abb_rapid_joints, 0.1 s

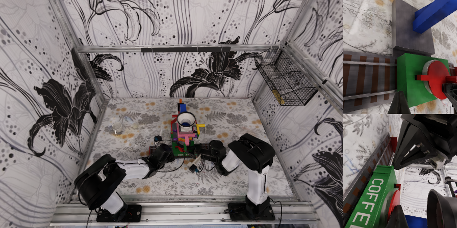R joints 31 116 26 74 -35 -98, 297 -20 73, 39 90 -20, 11 18 98, 0. L joints -44 89 30 16 -10 -55, 289 69 58, 65 -36 -66, 2 -87 50, 0. Camera -129 58 897, 64 0 -77, -1 -100 -1
T_ROB_R: MoveAbsJ [30.7,115.6,26.2,74.3,-35.3,-97.9], vmax, fine, tool0;
T_ROB_R: g_MoveTo 0.0;
T_ROB_L: MoveAbsJ [-43.9,89.1,30.3,15.7,-10.4,-54.5], vmax, fine, tool0;
T_ROB_L: g_MoveTo 0.0;

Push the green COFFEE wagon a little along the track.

T_ROB_R: MoveAbsJ [30.4,116.6,27.6,75.4,-35.5,-98.7], vmax, fine, tool0;
T_ROB_L: MoveAbsJ [-43.9,89.1,30.3,15.6,-10.4,-54.5], vmax, fine, tool0;
